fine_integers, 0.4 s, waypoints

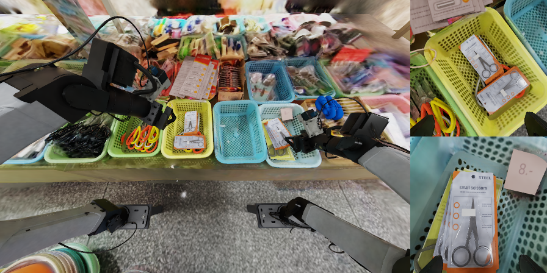R 293 -394 114, 63 13 -76, 36 -92 14, 75. L 321 134 243, 46 -32 -83, -55 -83 1, 92. Camera 54 -11 575, 46 0 -89, -1 -100 -1
29265,-39360,11382,28814,6095,10841,7543,32122,13436,24301,27263,-8199,8270,9220

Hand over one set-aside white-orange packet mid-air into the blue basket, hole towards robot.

28534,-39182,10637,29090,5952,10893,7535,32137,13262,23463,27456,-8169,8039,9220
